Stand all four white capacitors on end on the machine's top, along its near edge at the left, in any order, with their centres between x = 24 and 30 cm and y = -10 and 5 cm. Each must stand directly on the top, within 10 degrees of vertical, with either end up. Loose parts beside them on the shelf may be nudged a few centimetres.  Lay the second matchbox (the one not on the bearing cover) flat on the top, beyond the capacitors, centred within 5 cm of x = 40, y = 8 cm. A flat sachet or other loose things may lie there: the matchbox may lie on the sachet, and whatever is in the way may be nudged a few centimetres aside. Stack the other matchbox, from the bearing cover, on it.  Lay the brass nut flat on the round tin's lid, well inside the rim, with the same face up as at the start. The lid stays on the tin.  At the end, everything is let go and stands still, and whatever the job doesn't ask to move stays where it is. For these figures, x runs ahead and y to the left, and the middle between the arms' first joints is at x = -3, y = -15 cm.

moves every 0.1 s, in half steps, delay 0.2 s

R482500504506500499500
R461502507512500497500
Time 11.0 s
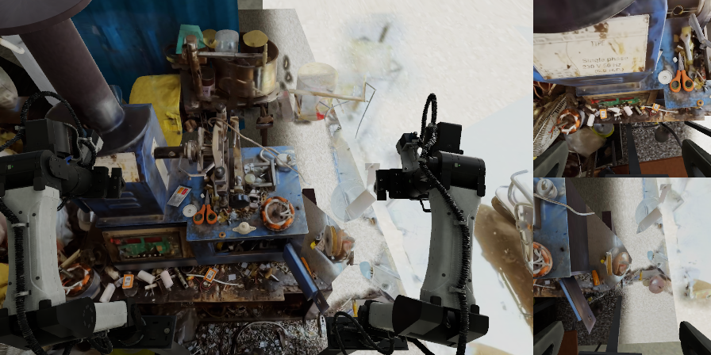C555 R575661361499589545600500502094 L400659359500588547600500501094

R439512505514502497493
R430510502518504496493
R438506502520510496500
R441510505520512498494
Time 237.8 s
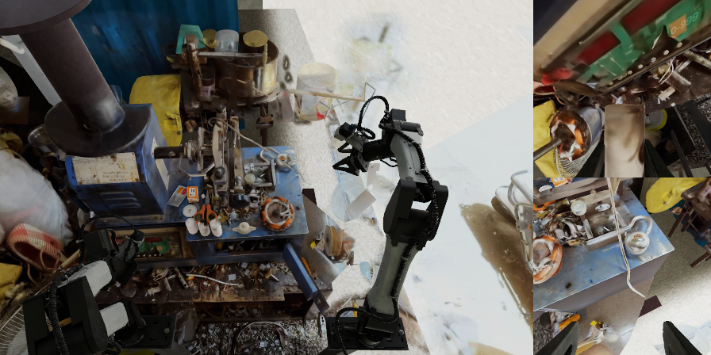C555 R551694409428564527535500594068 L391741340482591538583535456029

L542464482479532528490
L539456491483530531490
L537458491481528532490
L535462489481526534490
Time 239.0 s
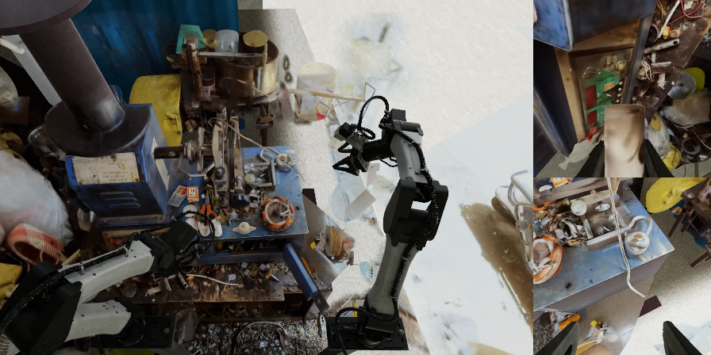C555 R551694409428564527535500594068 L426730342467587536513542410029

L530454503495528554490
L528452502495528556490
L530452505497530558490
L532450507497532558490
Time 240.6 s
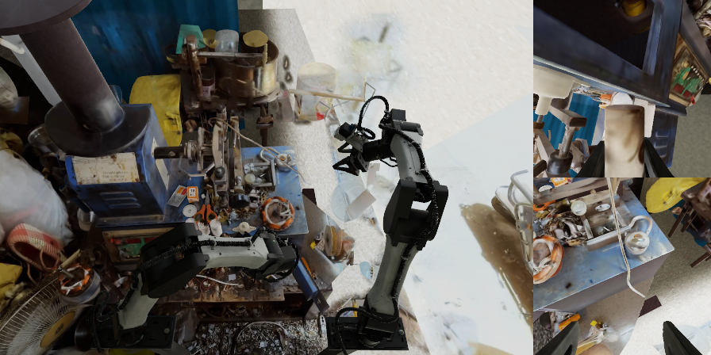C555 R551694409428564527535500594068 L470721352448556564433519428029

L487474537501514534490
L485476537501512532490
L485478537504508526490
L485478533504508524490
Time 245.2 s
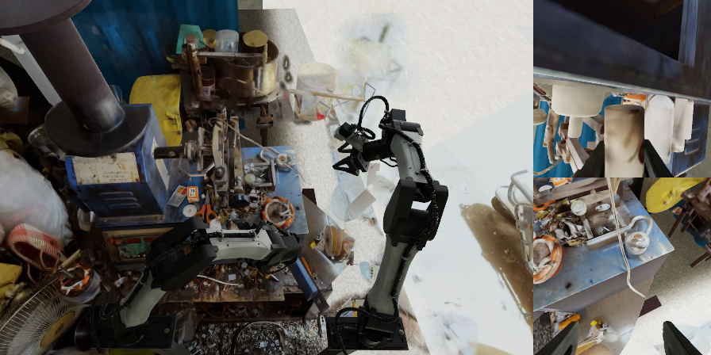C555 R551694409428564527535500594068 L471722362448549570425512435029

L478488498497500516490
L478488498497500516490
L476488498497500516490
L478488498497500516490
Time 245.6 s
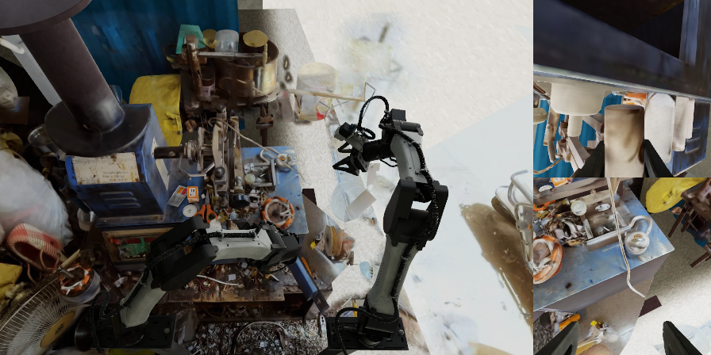C555 R551694409428564527535500594068 L471722362448548570424512436029

L478488498497500516490
L478488498497500516490
L478488498497500516490
L478488498497500516490
L480490498497500516490
L484492499497500512490
L490494499499502508490
L494496499
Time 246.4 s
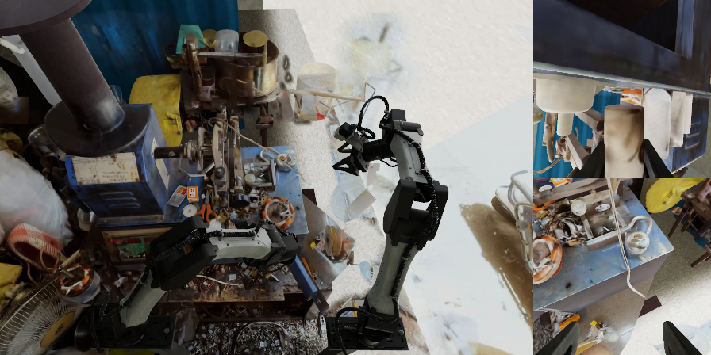C555 R551694409428564527535500594068 L469721362446547570424508435029

L494498497
L494498497
L494500497
L496498498
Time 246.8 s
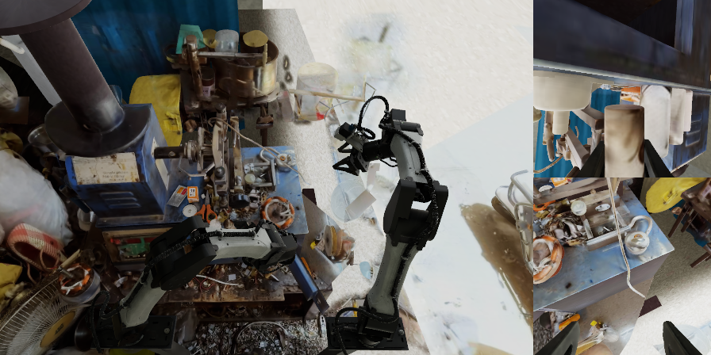C555 R551694409428564527535500594068 L469720362445546570424508435029

L496498498
L492504499497500506490
L490508501497500506490
L490512501495500508490
L490516499495502510490
L490520497495502510490
L492520497495502510490
L494522497495502510490
L494522497495502508490
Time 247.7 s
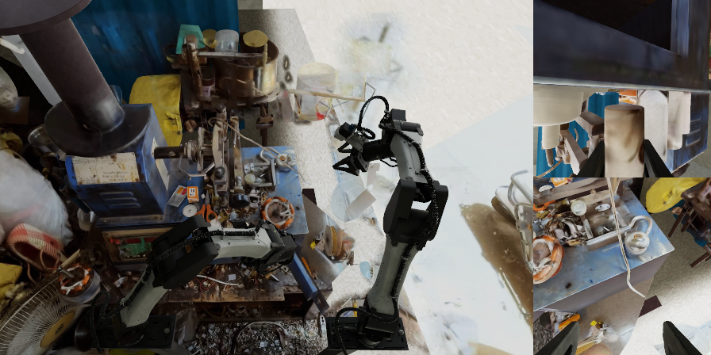C555 R551694409428564527535500594068 L468723362443545569424503435029

L496516498497500506490
L496508500
L498506500
hold
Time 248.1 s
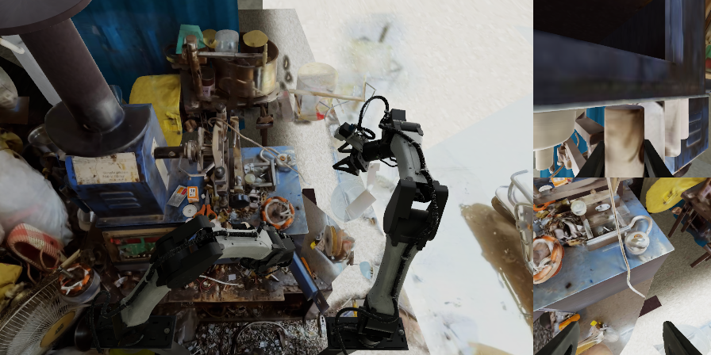C555 R551694409428564527535500594068 L467725362442545568424501435029

hold
hold
L498502500500500502527
L498502500500500502527
L500500500500500500518
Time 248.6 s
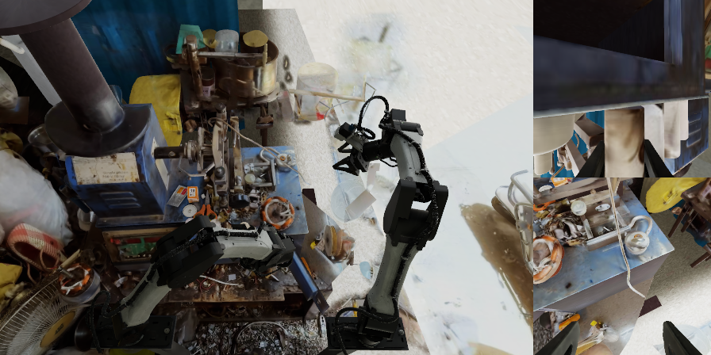C555 R551694409428564527535500594068 L467725362442545569424500435037

hold
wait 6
L512490477496500502500
L526478456494498501500
L541464443496500500500
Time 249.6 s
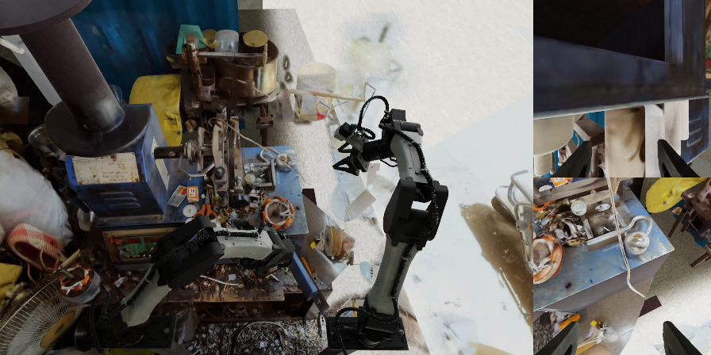C555 R551694409428564527535500594068 L467725362442544569424500436054

L552458432496502496500
L550448432499506490500
L544440438499506484500
L537438447500508482500
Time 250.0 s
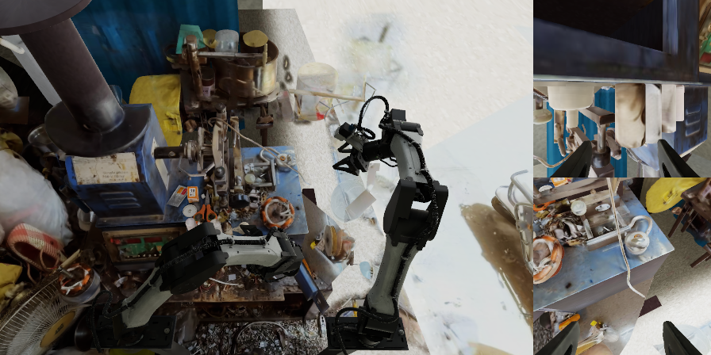C555 R551694409428564527535500594068 L475719355445544571421502439054

L536432453502510478500
L532430461502508476500
L529434466500508476500
L520456480500504482500
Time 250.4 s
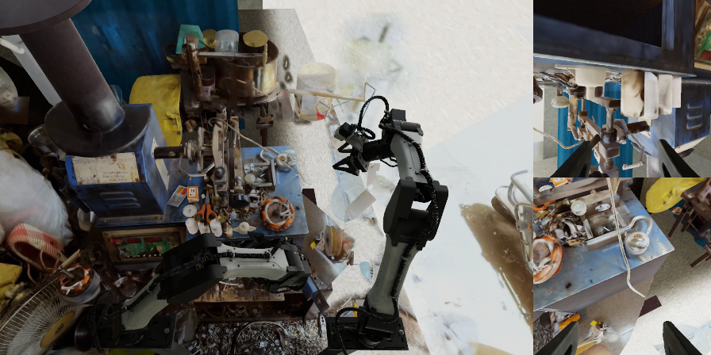C555 R551694409428564527535500594068 L480714349452545575417505444054

L511474489499500488500
L507484493499500490500
L507484493499500490500
L507484493499500490500
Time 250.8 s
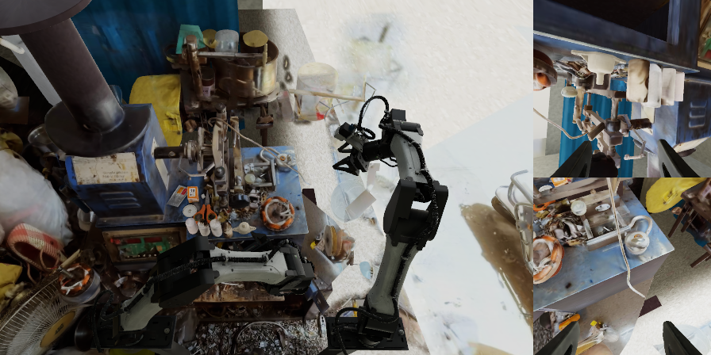C555 R551694409428564527535500594068 L481711348454545577417508445054

L507484493499500490500
L507484493499500490500
L507484493499500490500
L507484493499500490500
L507484493499500490500
L507486493499500492500
L507492493499500494500
L507498495
L504500496
L504500496
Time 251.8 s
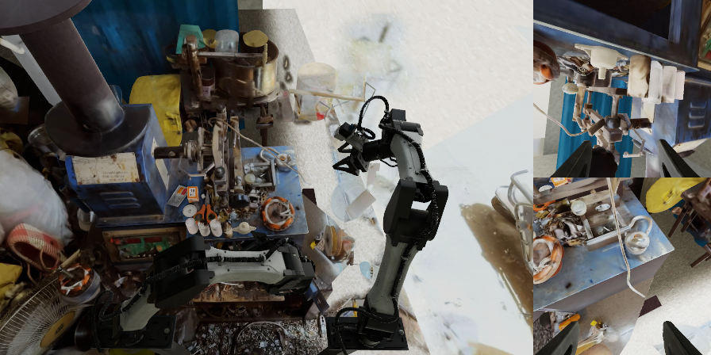C555 R551694409428564527535500594068 L482709347456547577417510445054

L504500496
L504500496
L504500496
L504500496
L504500498
L504498498
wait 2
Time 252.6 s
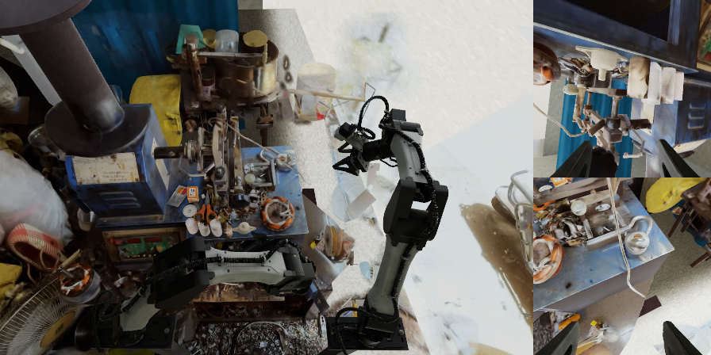C555 R551694409428564527535500594068 L482709347456547576417511445054

hold
hold
hold
hold
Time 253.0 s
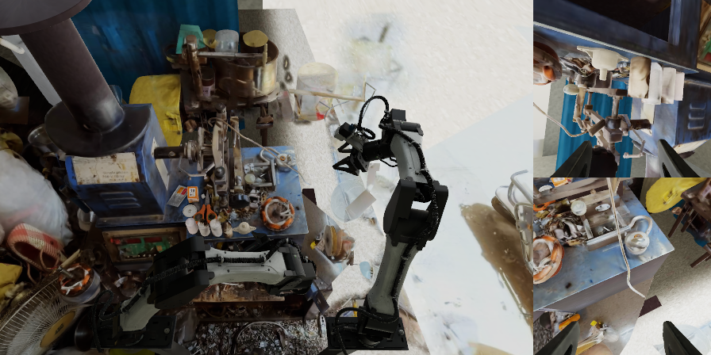C555 R551694409428564527535500594068 L482709347456548576417511445054

hold
hold
hold
hold
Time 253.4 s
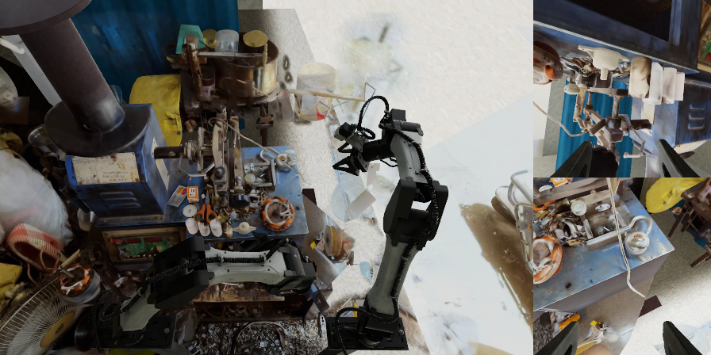C555 R551694409428564527535500594068 L482709347456548576417511445054

hold
hold
hold
hold
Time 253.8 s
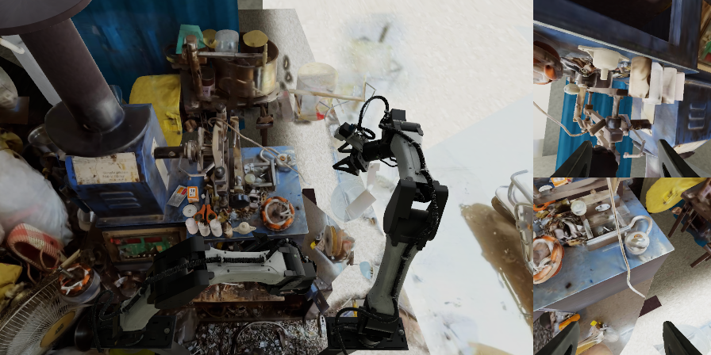C555 R551694409428564527535500594068 L482709347456548576417511445054

done
